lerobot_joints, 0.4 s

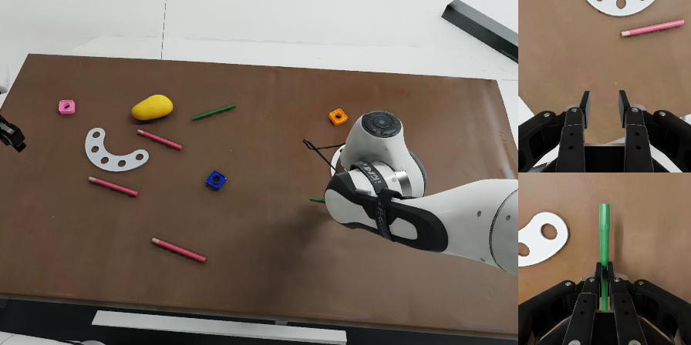R joints 29 -4 -3 -142 2 139 123, 422 -191 59, 1 2 -100, -99 13 -1, 9. L joints -8 -19 21 -126 7 108 38, 435 558 238, 0 0 -100, -44 -90 0, 34. Camera 14 -5 929, 48 2 -87, 6 -100 1
{"right_j1.pos": 28.7, "right_j2.pos": -3.9, "right_j3.pos": -2.9, "right_j4.pos": -141.6, "right_j5.pos": 2.0, "right_j6.pos": 138.8, "right_j7.pos": 122.6, "right_grip.pos": 10, "left_j1.pos": -8.5, "left_j2.pos": -19.0, "left_j3.pos": 21.0, "left_j4.pos": -126.5, "left_j5.pos": 7.2, "left_j6.pos": 108.3, "left_j7.pos": 37.9, "left_grip.pos": 39}

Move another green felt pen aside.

{"right_j1.pos": 30.6, "right_j2.pos": 6.5, "right_j3.pos": -1.5, "right_j4.pos": -129.8, "right_j5.pos": 2.2, "right_j6.pos": 136.4, "right_j7.pos": 131.9, "right_grip.pos": 0, "left_j1.pos": -8.5, "left_j2.pos": -19.0, "left_j3.pos": 21.0, "left_j4.pos": -126.4, "left_j5.pos": 7.2, "left_j6.pos": 108.3, "left_j7.pos": 37.9, "left_grip.pos": 38}
